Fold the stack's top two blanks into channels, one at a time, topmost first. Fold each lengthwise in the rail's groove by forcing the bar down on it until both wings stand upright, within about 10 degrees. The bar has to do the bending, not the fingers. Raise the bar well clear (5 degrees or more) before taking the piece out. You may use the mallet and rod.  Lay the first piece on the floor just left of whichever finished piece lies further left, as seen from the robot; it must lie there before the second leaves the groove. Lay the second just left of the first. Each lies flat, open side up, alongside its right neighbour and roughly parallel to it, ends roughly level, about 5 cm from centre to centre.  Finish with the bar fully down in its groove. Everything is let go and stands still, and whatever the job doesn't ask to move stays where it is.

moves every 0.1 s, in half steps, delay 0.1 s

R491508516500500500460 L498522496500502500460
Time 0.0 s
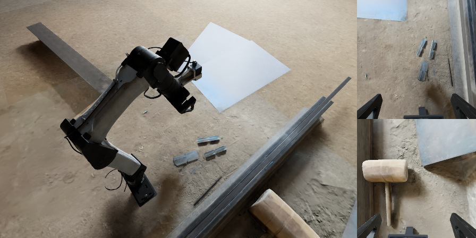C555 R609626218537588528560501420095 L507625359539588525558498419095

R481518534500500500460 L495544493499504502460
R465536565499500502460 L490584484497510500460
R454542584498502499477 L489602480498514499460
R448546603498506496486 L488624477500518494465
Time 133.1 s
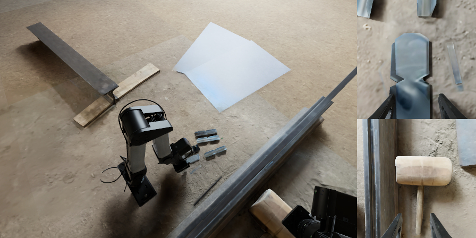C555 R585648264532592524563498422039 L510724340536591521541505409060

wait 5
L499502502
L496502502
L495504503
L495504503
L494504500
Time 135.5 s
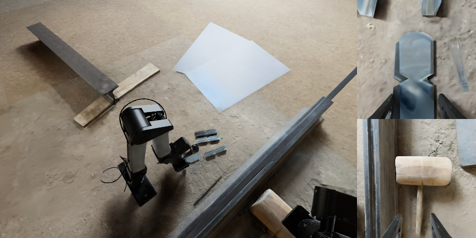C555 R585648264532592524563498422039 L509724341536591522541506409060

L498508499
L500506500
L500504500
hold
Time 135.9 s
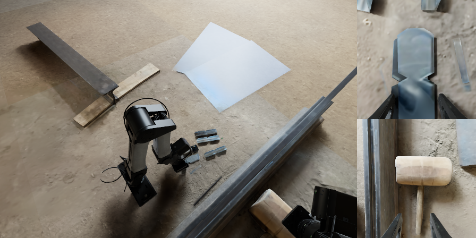C555 R585648264532592524563498422039 L508726340536591522541506409060

L500502500
hold
hold
hold
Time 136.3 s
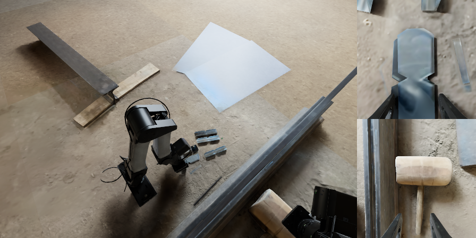C555 R585648264532592524563498422039 L508726340537590522541506409060

hold
L500502500500500500483
L500502500500500500483
L501504496499502502490
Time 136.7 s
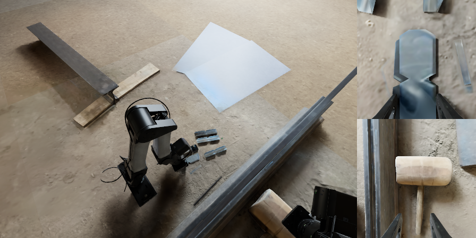C555 R585648264532592524563498422039 L508725341537590523542506409048

L500504494
L500502494
L498502496
L498502496497500503506
L498502496
L498502493
L498502496
L498502496
L498502496
L498502496
L498502496
L498490496
L498476496
L500452497
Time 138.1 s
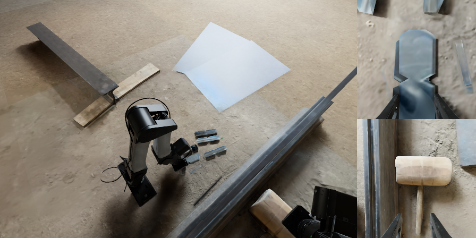C555 R585648264532592524563498422039 L508725341536591523542506409048

L507430501
L529396503
L543374502
L559378498487496502500
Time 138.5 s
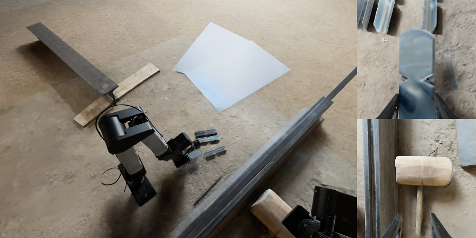C555 R585648264532592524563498422039 L515709343541588524541506409048

L561396497475490502500
L565428492459484499500
L579438491450482491500
L597440491446480483500
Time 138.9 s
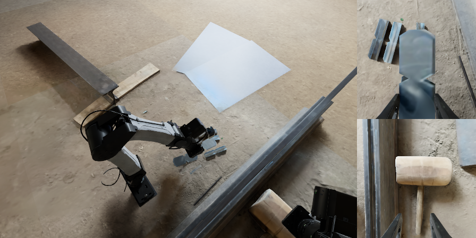C555 R585648264532592524563498422039 L530693345545588515544493410048

L608432497446476477500
L616424500444476473500
L622420502444476470500
L620424495444476470500
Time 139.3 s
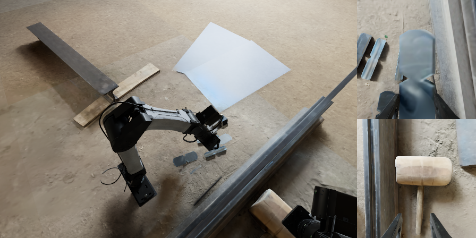C555 R585648264532592524563498422039 L548684347555583498550465421048

L617428487444476470500
L618450451454482477500
L623466421466488481500
L618484396482494487500
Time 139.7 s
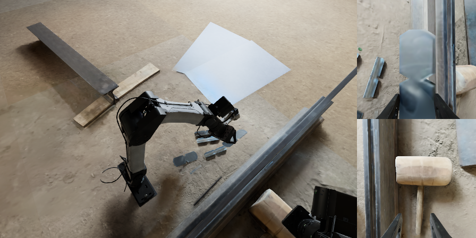C555 R585648264532592524563498422039 L565679343564576487553444436048

L610494394492494491500
L591500422504490495500
L580502447514488499500
L566500467518488500500
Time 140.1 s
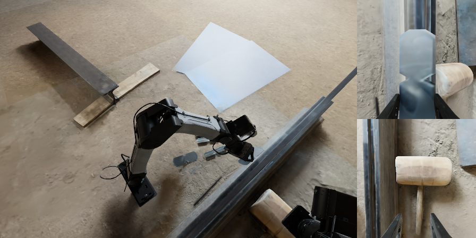C555 R585648264532592524563498422039 L578683325562576482552443437048

L555498476520488501500
L543496484519490503500
L533496489517490504500
L525496495515492505500
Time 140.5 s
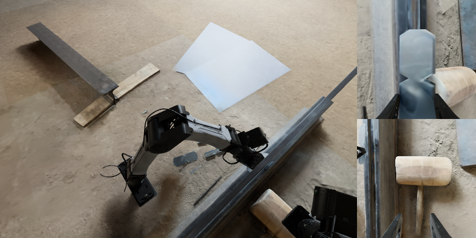C555 R585648264532592524563498422039 L585685320561579489554449433048

L518496497510492503500
L514494499509494502500
L511492499507494501500
L510488501506496500500
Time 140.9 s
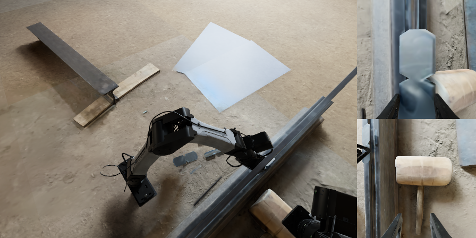C555 R585648264532592524563498422039 L586687319558581492556453432048

L511486499504496498500
L511484502503496497500
L513484500503496497500
L510486501
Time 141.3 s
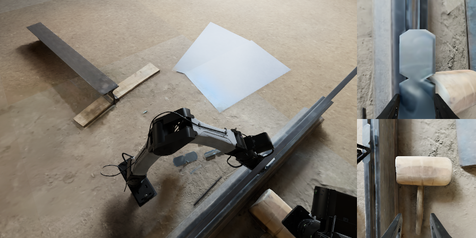C555 R585648264532592524563498422039 L587686319559581493557453432048

L506492500
hold
hold
hold
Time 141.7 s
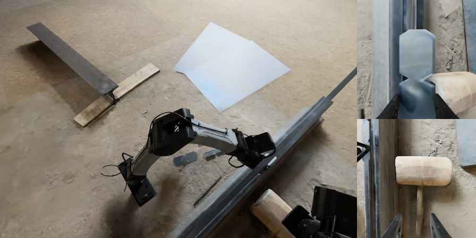C555 R585648264532592524563498422039 L587685319559580495557453432048

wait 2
L500502500
L500504500
L499508502
L499512502
L499514502
L497514503
L497514503
L497514503
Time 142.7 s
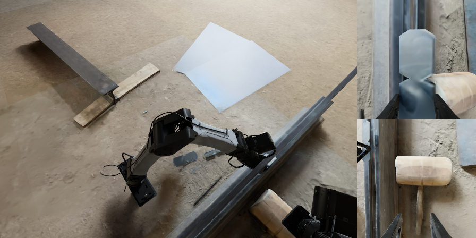C555 R585648264532592524563498422039 L588685319559580495557453432048

L496514502
L493514502
L493512502
L493512502
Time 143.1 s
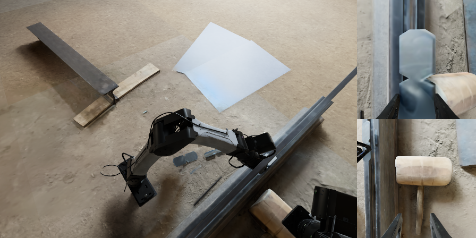C555 R585648264532592524563498422039 L588686319559580495557453432048

L494510500
hold
hold
hold
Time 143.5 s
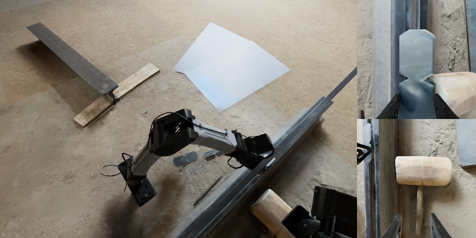C555 R585648264532592524563498422039 L587687319559580495557453432048

hold
hold
hold
L500500500500500500514
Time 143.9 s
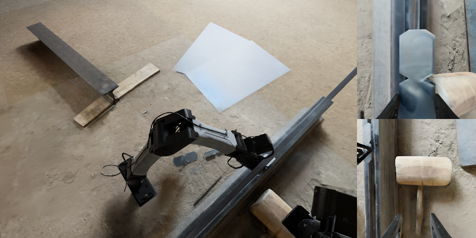C555 R585648264532592524563498422039 L587687319559580495557453432048

hold
hold
L499500502502500501491
L499500502502500501491
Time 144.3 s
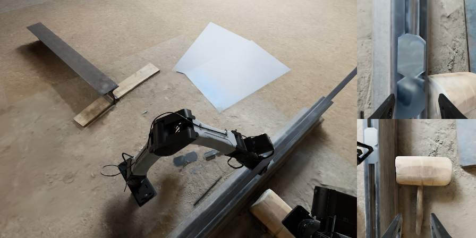C555 R585648264532592524563498422039 L587687319560580495557453432058

L500500500502500501494
hold
hold
hold
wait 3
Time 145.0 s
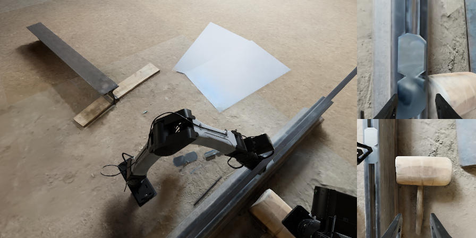C555 R585648264532592524563498422039 L587687319559580495557453432052

hold
hold
L503496503
L502496501
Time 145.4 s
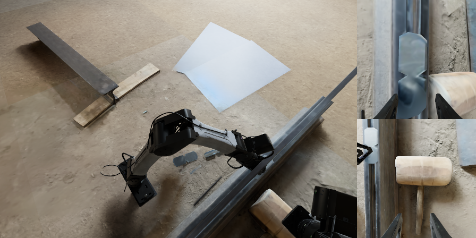C555 R585648264532592524563498422039 L587687319559581495557454432052

hold
hold
hold
R500500500500500500471 L496494507
R500500500500500500471 L491488513
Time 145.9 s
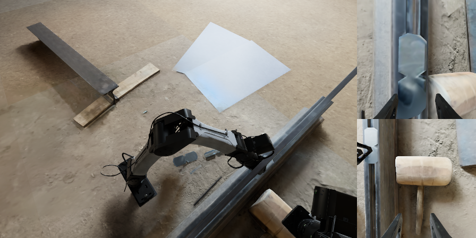C555 R585648264532592524563498422026 L587687319559581495557454432052

R500500500500500500484 L478480526492500493500
L466470539483500486500
L444462568477500480500
L436446584475500474500
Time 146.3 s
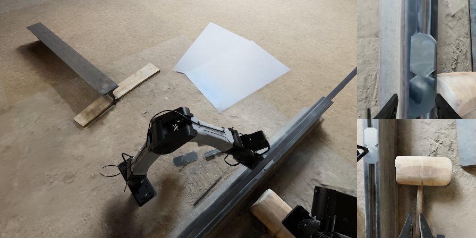C555 R585648264532592524563498422010 L581689326558581492559451436052

R488502514 L435440594487504473500
R477502527499500502500 L431448596497508479500
R457504550496502505500 L438458581503510484500
R439502571495502506500 L439470569505512488500
